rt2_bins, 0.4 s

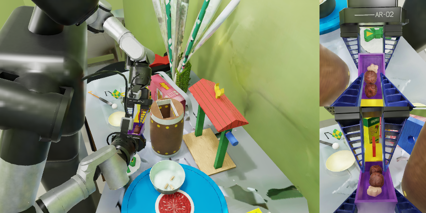R 200 90 80, 31 86 -40, 94 -35 -1, 52. L 207 112 115, -23 -64 -73, -94 34 0, 31. Camera 169 -611 851, 14 73 -67, 98 -19 0

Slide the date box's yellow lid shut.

0 128 128 128 128 128 128 228 128 128 135 128 128 128 178
